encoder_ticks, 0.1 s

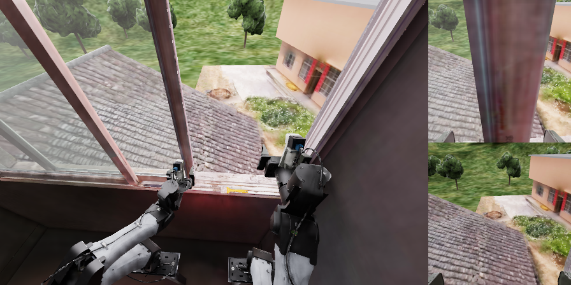R joints -14 44 72 -30 -13 -1, 257 -234 463, 100 -1 -4, -1 -100 0, 91. L joints -28 58 22 30 -25 -2, 332 111 226, 99 -6 -9, -6 -100 -1, 72. Camera -99 -54 841, 70 5 -71, 7 -100 0
1894,2548,2869,1701,1905,2040,91,1726,2705,2297,2394,1767,2027,72

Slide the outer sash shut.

1894,2548,2869,1701,1905,2040,92,1736,2730,2309,2408,1778,2027,72
